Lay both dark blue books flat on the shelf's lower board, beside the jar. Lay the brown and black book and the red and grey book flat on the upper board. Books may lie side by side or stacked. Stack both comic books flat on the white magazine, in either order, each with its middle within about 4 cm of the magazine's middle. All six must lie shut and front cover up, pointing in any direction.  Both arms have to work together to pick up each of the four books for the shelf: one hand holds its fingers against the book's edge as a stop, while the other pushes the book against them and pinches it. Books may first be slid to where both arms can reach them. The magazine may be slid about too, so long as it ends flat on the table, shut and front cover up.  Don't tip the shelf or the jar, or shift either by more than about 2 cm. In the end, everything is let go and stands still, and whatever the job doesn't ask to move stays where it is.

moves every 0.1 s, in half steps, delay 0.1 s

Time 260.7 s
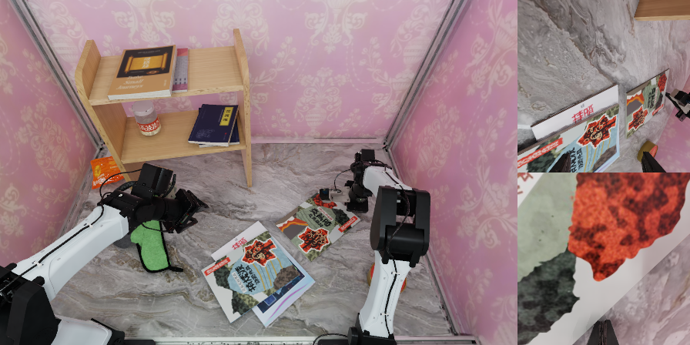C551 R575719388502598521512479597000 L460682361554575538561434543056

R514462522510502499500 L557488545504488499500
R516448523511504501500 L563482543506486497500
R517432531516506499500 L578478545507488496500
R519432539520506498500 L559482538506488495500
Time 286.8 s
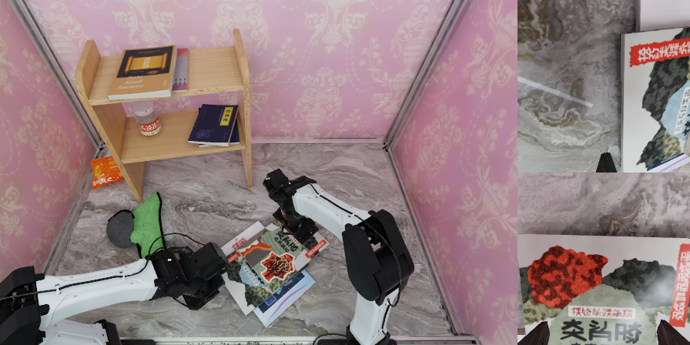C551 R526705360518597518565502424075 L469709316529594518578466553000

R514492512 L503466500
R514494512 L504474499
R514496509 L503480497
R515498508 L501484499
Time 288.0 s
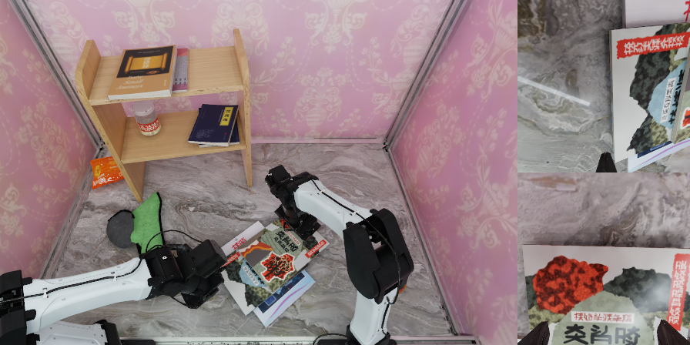C551 R528704362520596517565501424075 L470704316530593519577464553000

hold
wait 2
R516502521 L489488521502498496514
R535506541 L478476541502494493513
R555514555 L467468559503488492533
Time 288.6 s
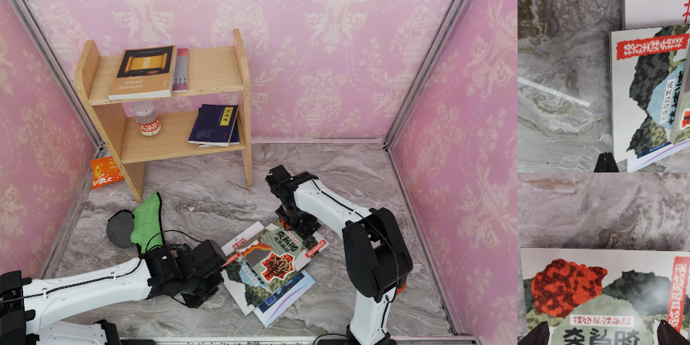C551 R530704364521596517564500423075 L468703318531593520575463555013

R562522557 L461466565503486492523
R554524551503498503500 L465472553502490493512
R539538537501498504500 L459474550502490493523
R527550527500498506500 L455472552502490493522
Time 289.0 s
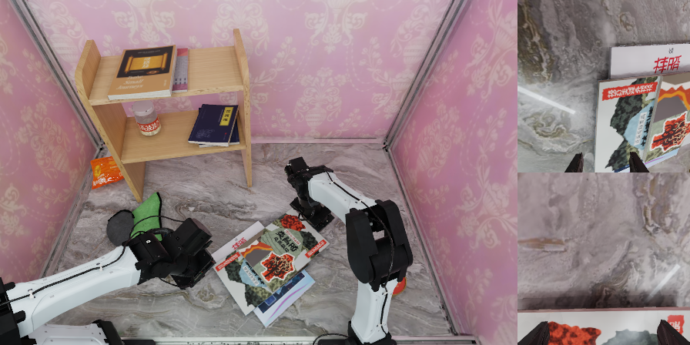C551 R541708371522596515562498421075 L463698328531591526567459562040

R518554516498496504500 L459474547502492493512
R504554502497498506500 L457472547505490493522
R495548494497498506500 L452472546505490493522
R488538492500500506500 L454474542505490493512
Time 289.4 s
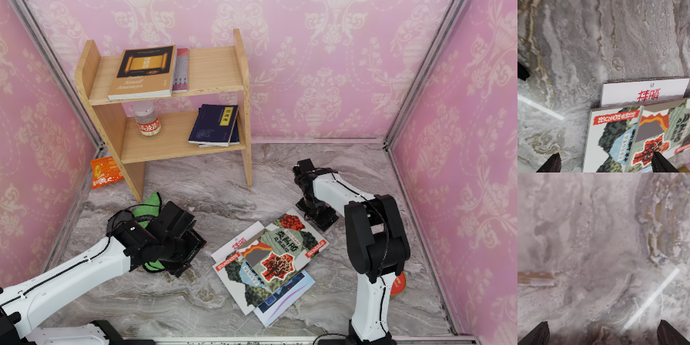C551 R545715373523596514561497421075 L453694337530590532558456568078

R482536489500500506500 L458472538505492493513
R478538485500500506500 L463476531506494495513
R475532482 L478488517502498496507
R474524480 L491500505
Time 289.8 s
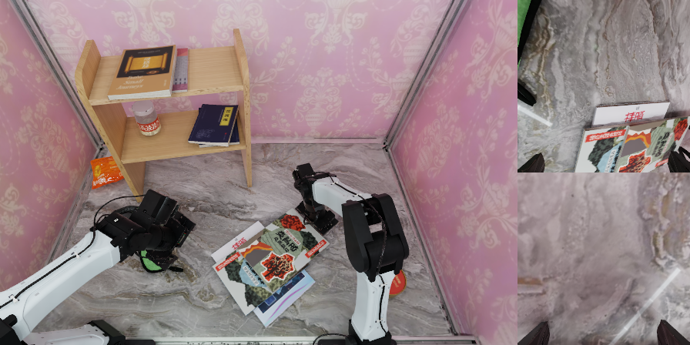C551 R545718372523596514561497421075 L446691343529588537551453572091

R473516479501500507500 L504504499
R469510477500498508500 L504504499
R463504471499498511500 L503504500
R459498470498498513500 L503504500
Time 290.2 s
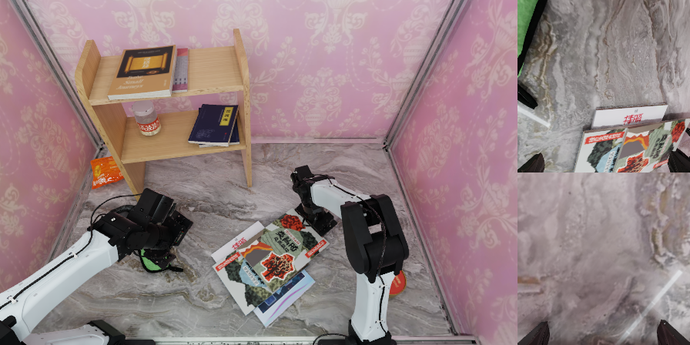C551 R545718372525596516561498420075 L446691343529588537551453572091

R455500457495500512500 L503504500
R453500448494502511500 L503504500
R444500435494502508500
R439500426494504508500 L501504501
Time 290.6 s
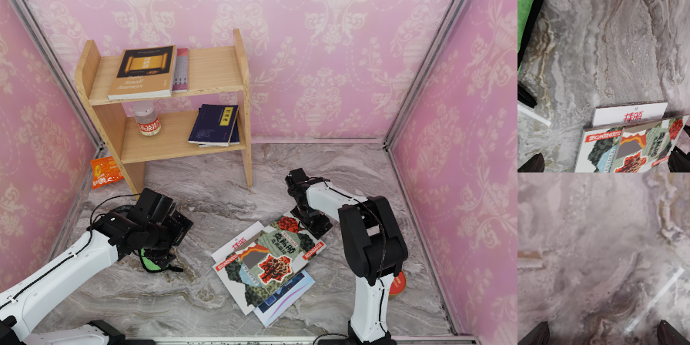C551 R540718369523596516561499421075 L446691343531588536553453571091

R433500420494504505500 L500504500
R433500417494504505500
R446502428493504504500
R459500437494502503500
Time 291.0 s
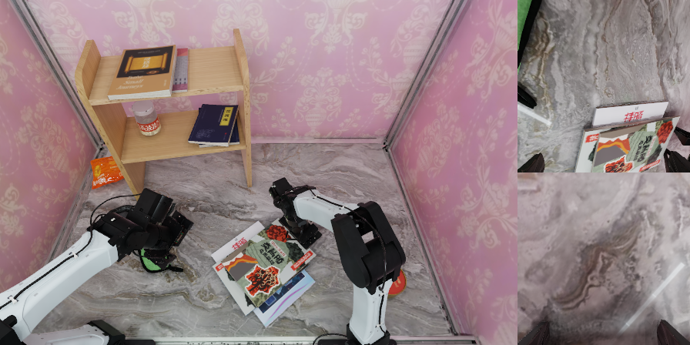C551 R531718361523596517562499422075 L446691343531588536553453571091

R486494461494502503500
R504488480
R512470489
R512454495
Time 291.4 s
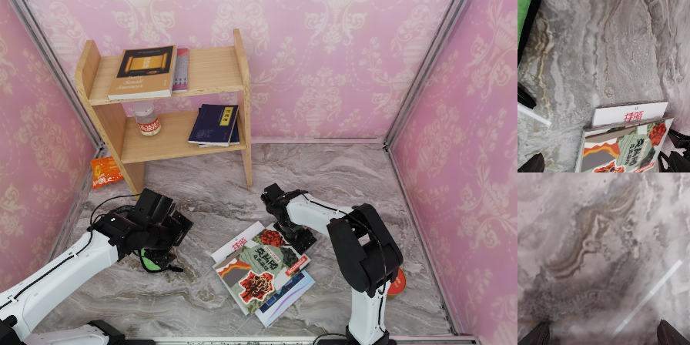C551 R528718358524596515562496422075 L446691343531588536553453570091

R508444500
R504446502501498507500
R501452499501498507500
R499460496501500507500
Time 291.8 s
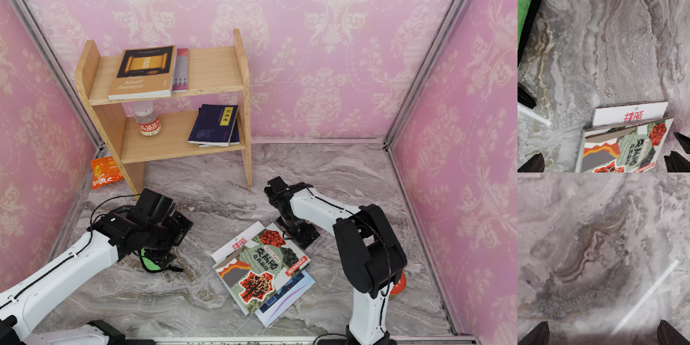C551 R530713359524596515562496422075 L446691343531588536553453571091

R496464498501500507500
R494464500502500509500
R494466500504500507500
R496464501504500507500
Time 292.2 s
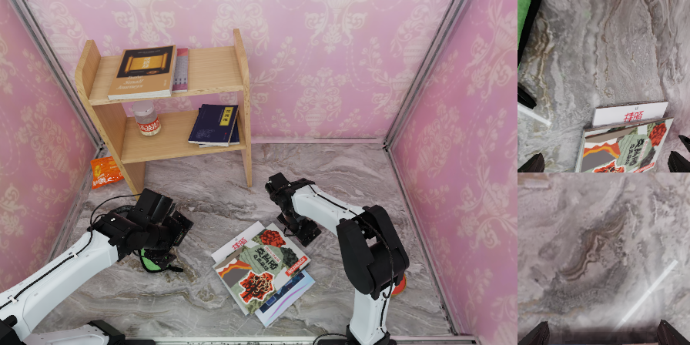C551 R530709360524596515562497422075 L446691343531588536553453571091

R496466501504500507500
R496470498504500507500
R497476497502500509500
R496478496501500507500
